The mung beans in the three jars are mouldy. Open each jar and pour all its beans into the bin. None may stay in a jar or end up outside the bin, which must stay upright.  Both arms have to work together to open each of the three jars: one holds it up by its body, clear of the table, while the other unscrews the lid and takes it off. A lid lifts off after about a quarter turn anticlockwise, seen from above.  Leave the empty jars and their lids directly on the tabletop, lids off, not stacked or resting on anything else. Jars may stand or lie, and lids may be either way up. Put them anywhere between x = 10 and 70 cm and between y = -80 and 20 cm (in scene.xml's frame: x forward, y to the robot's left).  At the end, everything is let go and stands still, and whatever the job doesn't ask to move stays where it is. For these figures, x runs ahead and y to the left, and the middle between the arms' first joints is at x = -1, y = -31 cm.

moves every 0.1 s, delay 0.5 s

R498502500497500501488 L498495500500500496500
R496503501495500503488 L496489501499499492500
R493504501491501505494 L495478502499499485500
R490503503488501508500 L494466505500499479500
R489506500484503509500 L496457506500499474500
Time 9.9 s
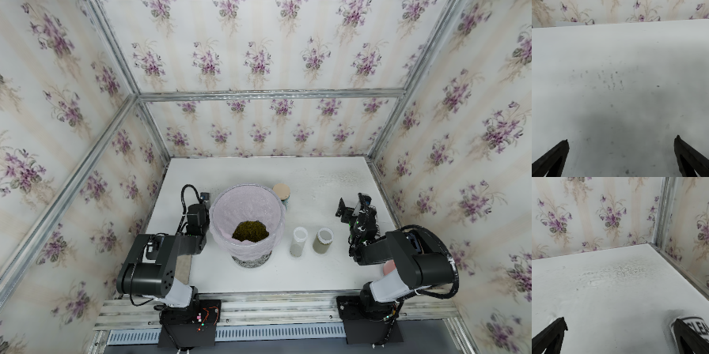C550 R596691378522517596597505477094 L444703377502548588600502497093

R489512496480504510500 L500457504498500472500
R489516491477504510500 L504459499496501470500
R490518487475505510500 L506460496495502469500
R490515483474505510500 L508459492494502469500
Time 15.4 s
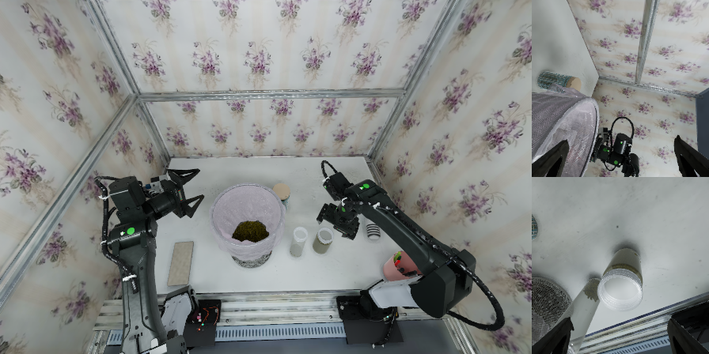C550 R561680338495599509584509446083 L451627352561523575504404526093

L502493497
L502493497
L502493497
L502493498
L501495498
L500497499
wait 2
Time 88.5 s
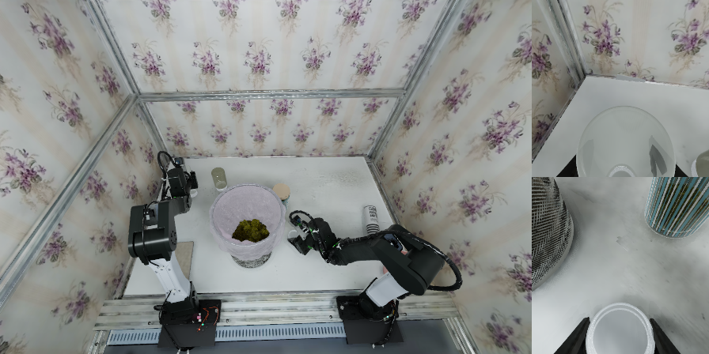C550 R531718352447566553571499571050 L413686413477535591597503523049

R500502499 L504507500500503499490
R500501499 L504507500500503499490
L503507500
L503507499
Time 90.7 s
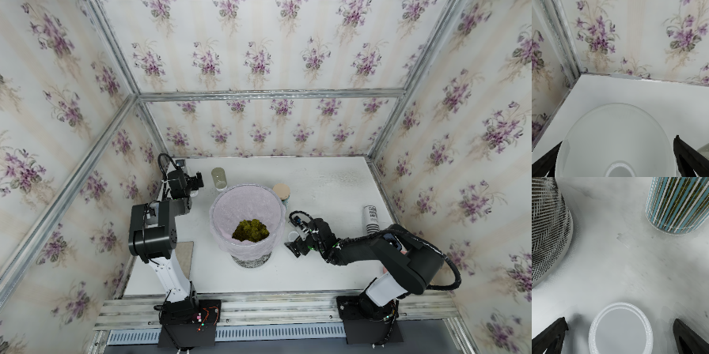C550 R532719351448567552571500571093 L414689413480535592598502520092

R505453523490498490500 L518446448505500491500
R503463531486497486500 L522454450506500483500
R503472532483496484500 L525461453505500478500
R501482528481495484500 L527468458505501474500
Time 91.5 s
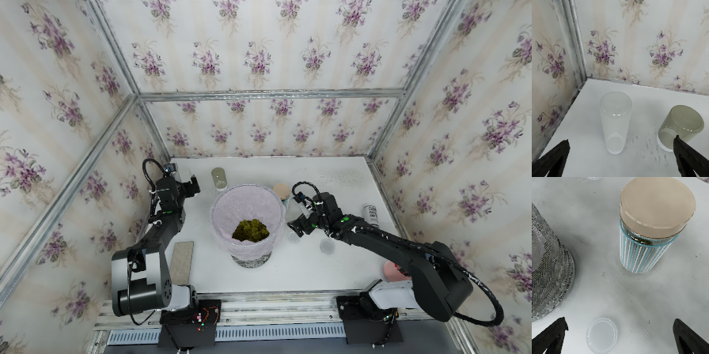C550 R533690365453572552573498569093 L420665387483529594597490520092

R492488510486496487500 L526477467505503472500
R498497499489497490500 L518486478502502480500
R500500496490498490500 L517489480502502482500
R498499495492497491500 L516491482501502483500
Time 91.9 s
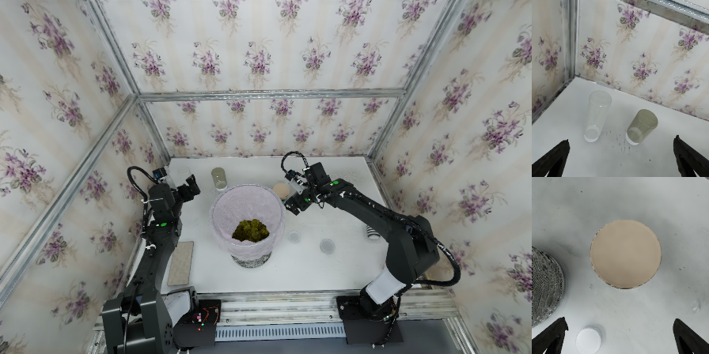C550 R529682377461583540571499570093 L426654376490523597592464518092

R495496500495497493500 L515490483502502486500
R496498500495497494500 L513487483503502488500
R498500498495498494500 L511490485503502489500
R497500500496498494500 L511492486502502490500
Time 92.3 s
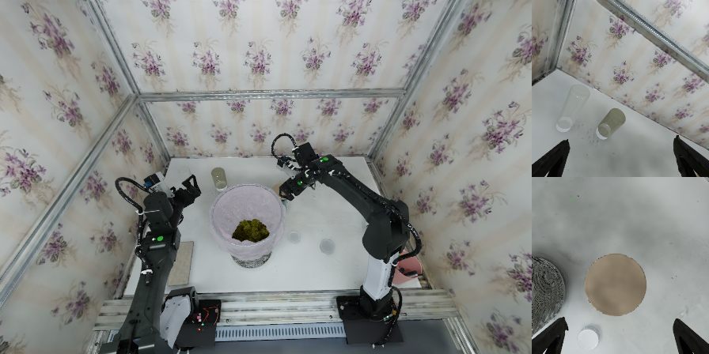C550 R527678383468589531570500571093 L431647368496518598582445514092

R498501497497497495500 L509494489502502492500
R499502497497498496500 L508495490501501493500
R500501498497498496500 L507495491501501494500
R498500500498498497500 L508494490501501494500
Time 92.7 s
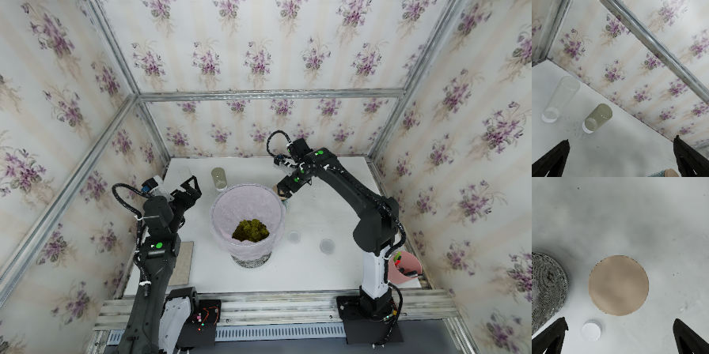C550 R524676385471592528570500572093 L434644363499515599575435511092

R498500500498498497500 L506494491502501495500
R498501498498498497500 L506494491502501495500
R498501498498498497500 L505494491502501495500
R498501498498498497500 L505495492501501496500
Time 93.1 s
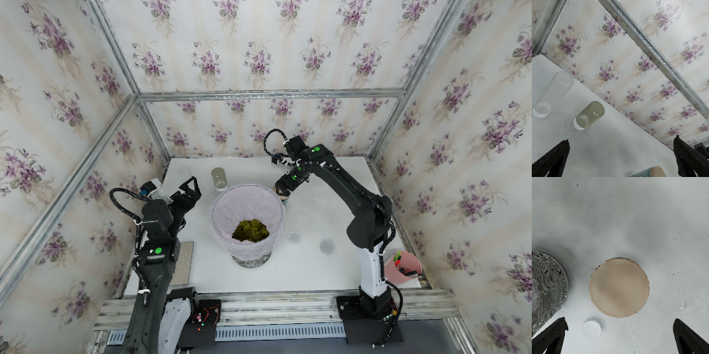C550 R523676385474593526569500572093 L436642361501514599571430509092

R499502498499498497500 L504496494501501497500
R500503497499498498500 L504497495
R500503497499498498500 L504498496
R500503497499498498500 L504498496
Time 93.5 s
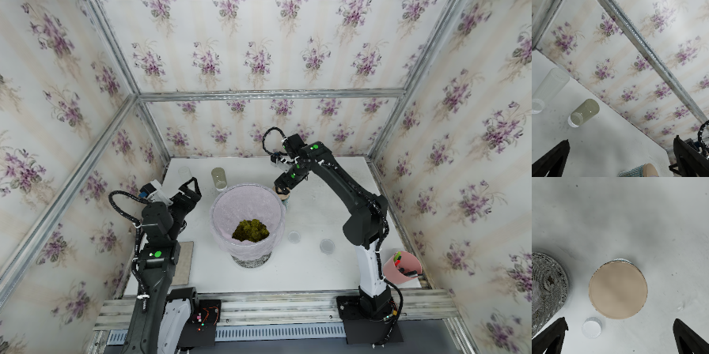C550 R523675386475593525569499572093 L437641359502512599568427507092

R500502497499498498500 L503498496
R500502497499498498500 L503498496
R500502497 L503498496
R500502498 L503498496
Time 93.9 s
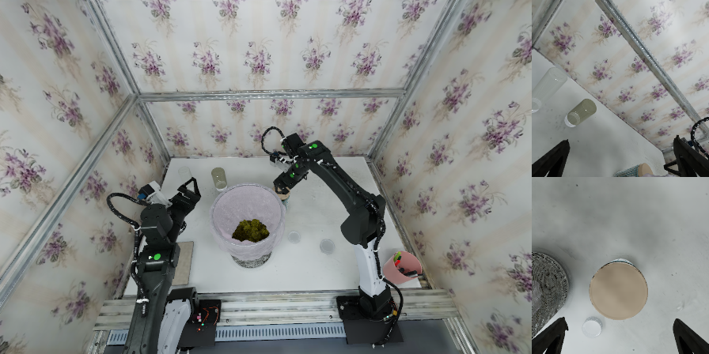C550 R522675386475594525569499572093 L437640358502511599566426507092

R499502498 L503498496
R499502498 L503498497
R500502498 L503499498
R500502498 L503499498
R499502498 L502499498
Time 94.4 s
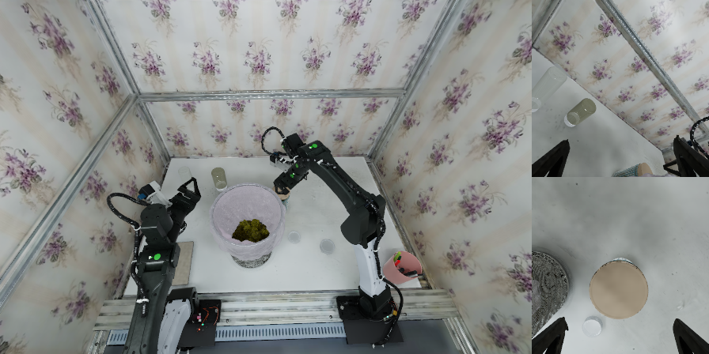C550 R523675386476594524569499572093 L437640358502511599566425506092

R499502498 L502499498
R499502498 L502499498
R499502498 L502499498
R500502498 L502499498
R500502499 L502499498
L502498498
L502499498
L502499498
R497511502 L502498498
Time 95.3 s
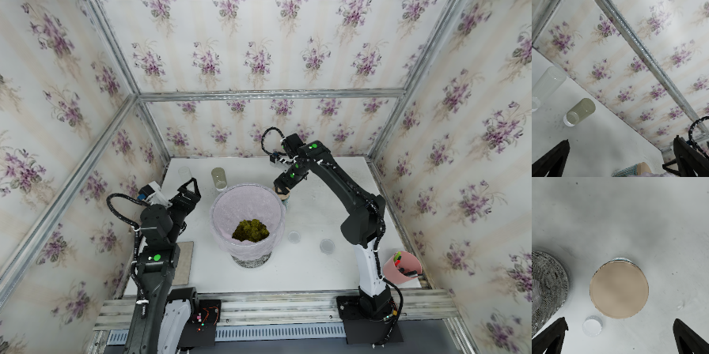C550 R522676385476594524569499573093 L437640358503510599566425506092

R495521504 L502498498
R495521504 L502498498
R494521505 L502498498
R493518508 L502498498
R493518507 L501498499
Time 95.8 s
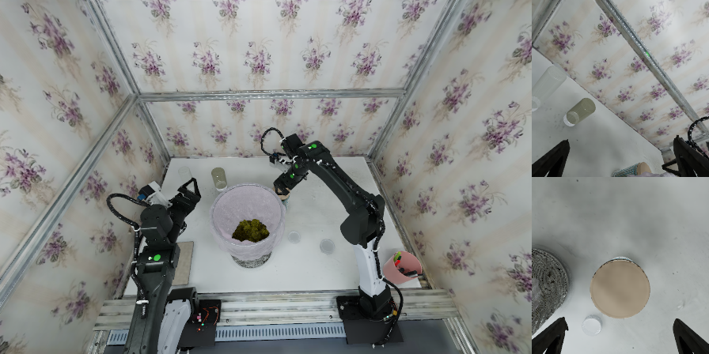C550 R523676385476594524568499573093 L437640358503511599566425506092

R494518506
R495516506
R496514505
R496513505
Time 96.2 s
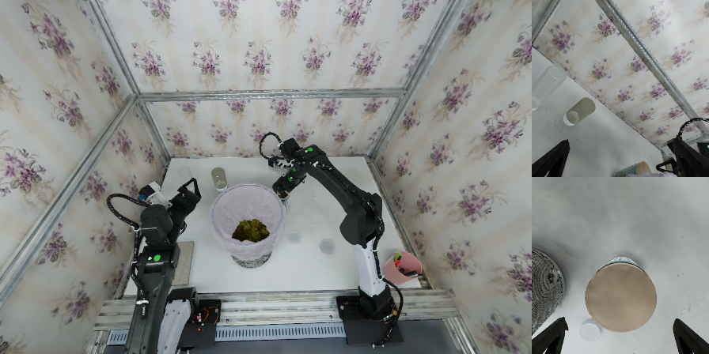C550 R521682386477595522568499574093 L438640357503510599566425506092

R496513504
R496514503
R497512502
R498510501
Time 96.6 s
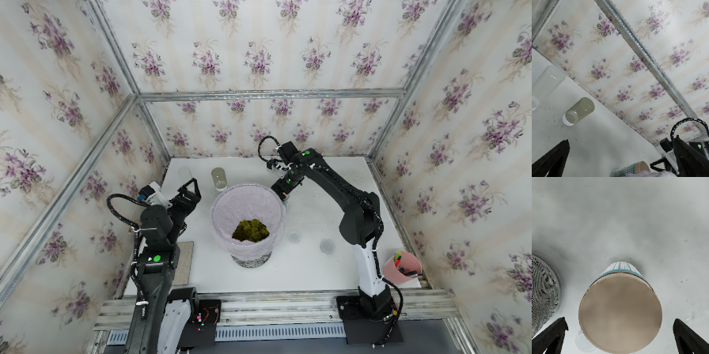C550 R520686387477594523567499574093 L438639357503510599566425506092

R498509502
R499508501
R499507500
R500506500
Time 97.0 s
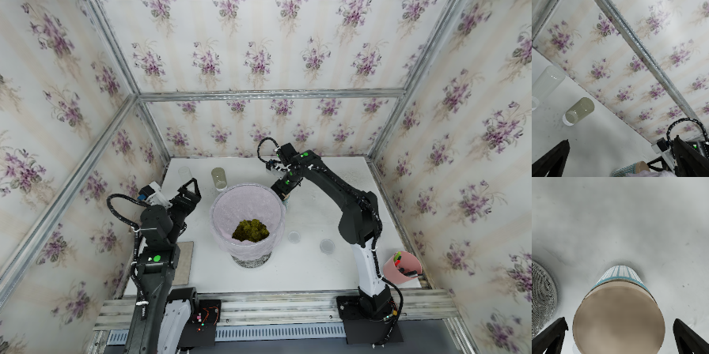C550 R519689388476594523567498574093 L438639357503510599566425506092

R500506500
R500506500
R500506500
R500506500
